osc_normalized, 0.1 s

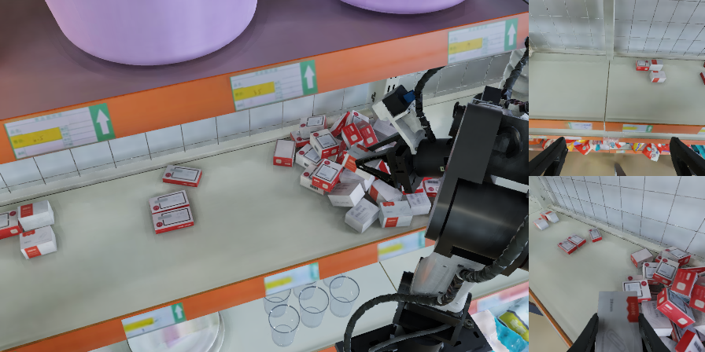R 256 -345 148, 68 58 -45, 61 -79 -9, 35. L 109 354 239, 85 0 -53, 2 -100 4, 93. Camera -244 3 737, 64 -22 -73, -33 -94 0

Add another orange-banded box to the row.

[0.021, 0.184, -0.003, -0.027, -0.044, 0.097, 0.50, 0.000, 0.000, 0.000, 0.000, 0.000, 0.000, -1.00]
